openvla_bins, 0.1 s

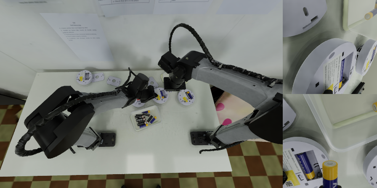R 163 -26 573, 4 30 95, 100 0 -4, 13. L 87 8 612, 74 8 66, 63 -42 -65, 0. Camera 627, 1 -34 -94

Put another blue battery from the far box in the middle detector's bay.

128 129 131 127 126 123 0 128 128 128 128 128 128 0
